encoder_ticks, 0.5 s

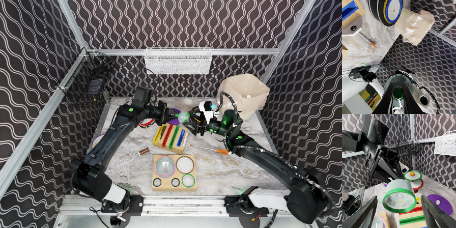R joints 32 73 51 20 -36 8, 294 -14 322, 39 92 -2, 91 -39 -16, 75. L joints -22 86 86 -38 47 -92, 315 40 319, 22 -87 -44, 60 -23 77, 16. Camera -130 56 870, 63 1 -77, 1 -100 -1
2409,2882,2632,2275,1635,2138,75,1797,3021,3026,1611,2579,1000,16

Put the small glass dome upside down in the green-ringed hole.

2407,2882,2635,2267,1629,2138,18,1797,3022,3026,1610,2579,1000,0
